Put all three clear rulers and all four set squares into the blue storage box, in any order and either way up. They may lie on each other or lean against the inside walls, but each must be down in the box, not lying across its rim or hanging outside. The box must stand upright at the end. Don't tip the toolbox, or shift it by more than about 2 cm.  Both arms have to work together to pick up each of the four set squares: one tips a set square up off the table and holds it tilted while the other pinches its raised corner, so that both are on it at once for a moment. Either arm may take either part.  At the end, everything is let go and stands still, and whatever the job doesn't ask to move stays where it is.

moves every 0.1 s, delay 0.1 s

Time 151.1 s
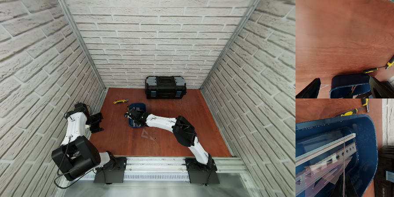C551 R479683354485571569519433572001 L416669325516596522475482595083

R501500500501500500533 L500487500501502501495
R501499500500500499520 L500473500503504503490
R500498500 L501462498504507504490
R499496501 L503465497503507503490
R500495499 L504464495502507503495
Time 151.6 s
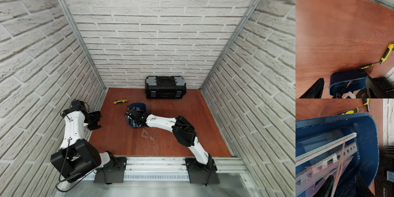C551 R479684354485571569518433572033 L415660327512595528479475595070

R500493497 L505466493501508503500
R501492496 L505461493501509504500
R501492496 L505469493501508503500
R503486491 L506468493501509503500
R505479486500500500500 L506468492500511503500
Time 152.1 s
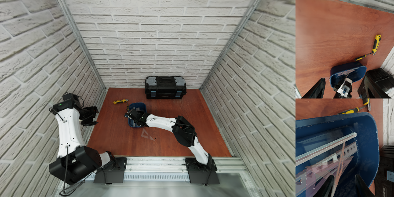C551 R480684354485571569518433572033 L414644327509594533489469594067

R507476484 L505466494501511504500
R510466478496500503500 L505472495500515505500
R511457473493499507500 L505483494498518505500
R515459471487498510500 L505496494496523505500
R518466472482498511500 L505505495496526506500
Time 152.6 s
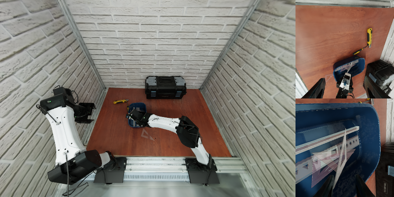C551 R484680349485575565518437576033 L416630325506593537506463593067

R521477474477497512522 L505512496496528506500
R525486475474497511522 L505514497496529507500
R528489475472497511512 L505516497496530507500
R526487473472496512500 L506518497496530507500
R523485470472495513500 L507518497496531507500
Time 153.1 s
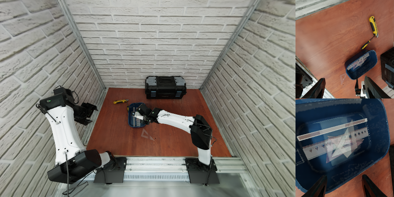C551 R493675343474586543523462590055 L417632323508594533538466586067

R522483469472494514500 L508518497497531506500
R521483468471494514500 L509517498497531506500
R521483467471493513500 L510516498498531506500
R521483466471493513500 L511515498499532507500
R522483464471492513500 L511515498499531507500
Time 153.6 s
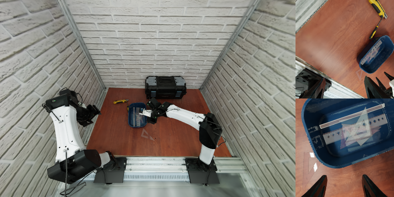C551 R503674338460591513525497597055 L420637321511596527568473568067

R523482463471491514500 L512514498500531507500
R523480463471491514500 L512514499501531506500
R523479463472491515500 L513514499501531506500
R522478462472491515500 L514514499501531506500
R522479461471491515500 L516514499502531506500
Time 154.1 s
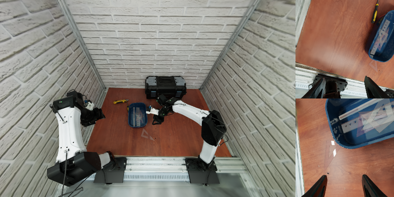C551 R513672332448583483519531593055 L424641319513597522590479539067

R522479462470491515500 L516515499502531505500
R521482463470492514500 L517515499502530505500
R520484465470492513500 L518516500502530505500
R514482470476494511500 L520516500502530504500
R510479475480495510500 L520516499502530504500
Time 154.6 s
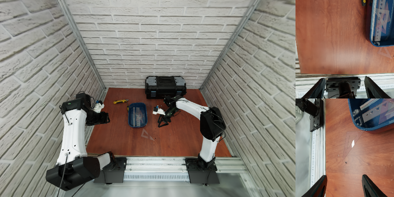C551 R522671324439566456507559580055 L431646317514597519599485503067

R504478481487496508500 L522516499502530504500
R501479486490498507500 L523516499502530504500
R499482489493499505500 L524516500502529504500
R499484491493500504500 L525516500502529503500
R499485492494500503500 L526517500502528503500
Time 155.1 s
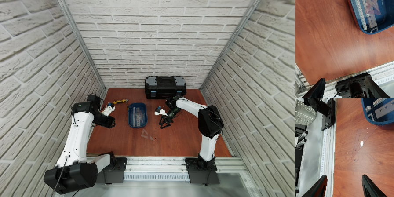C551 R524669321437558448500567575055 L439651316515598515594491466067

R499485492494500502500 L527517499502528503500
R499486492494500502500 L528518499503528503500
R499486492494500502500 L529517499503528502500
R499486492494500502500 L530518499503528502500
R499486492494500502500 L531518499503528502500
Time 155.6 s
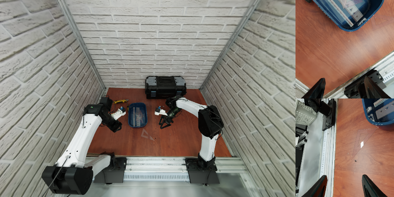C551 R524669321437558448500567575055 L450656314516598511575495434067

R499486492494500502500 L533518499502528502500
R499486492494500502500 L533518499502527502500
R499488493494500501500 L534519500502527502500
R500491494495500500500 L535522499501527503500
R500493495496500500500 L536524499501527503500
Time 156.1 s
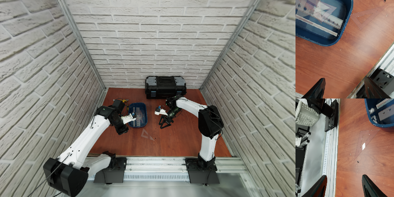C551 R524667320436556447499568573055 L462661312517598509546501411067

R500495495496500500500 L537523499501527503500
R500495495497500500500 L537523500501527503500
R501495495497500499500 L538523500501527503500
R501495495497500499500 L539523499501527503500
R501496495497500499500 L540522498502527503500
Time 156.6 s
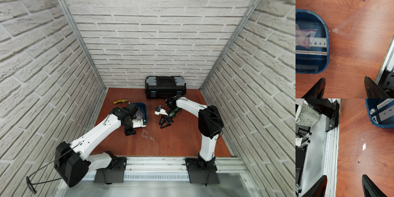C551 R524667320436555447499569573055 L476667311515599505512504401067

R501496496497500499500 L541523498502527502500
R501496495497500499500 L542522500503527502500
R501496495497500499500 L541526501503526501500
R501496495497500499500 L540528502503525500500
R501496495497500499500 L533525502502520500500
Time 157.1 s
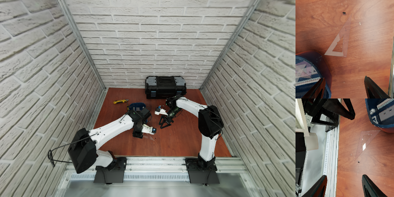C551 R524667320436555447499569573055 L490676310511599502477505403067

R501495495497500499500 L528525502502517500500
R501496496497500499500 L524523502502514499500
R500496497 L522522501501512499500
R500497498 L518521500501510499500
R499497498 L515520498500509500500
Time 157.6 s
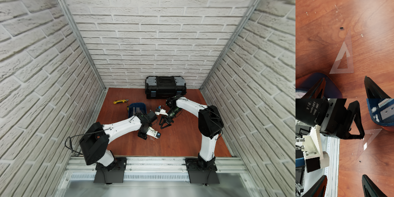C551 R524666319436555446499570572055 L498684311511599503459507409067

R499497499 L511516497499507500500
R499497499 L508516496498506501500
R500497499 L507516495498505501500
R500497499 L507516494498505501500
R500497498 L508517494498505501500
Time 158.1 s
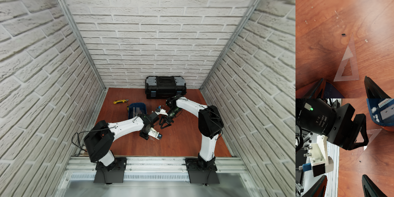C551 R524666319436555446499570572055 L501687311512599504453509412067

R499497498 L507517494498505502500
R499497498 L504516494498504502500
R499497499 L503513494498503502500
R500497499 L502510494498502501500
R500497499 L501510493497502501500
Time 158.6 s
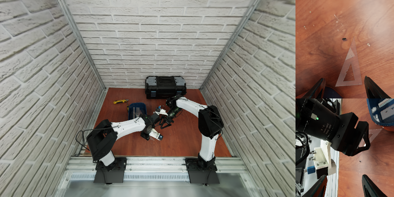C551 R524666319436555446499570572055 L503689311512599504450510414067

R500497499 L501510493497502502500
R499497499 L500510493497502502500
R499497499 L500510493497502502500
R499498499 L500510493497502502500
R500498499 L500510493497502502500
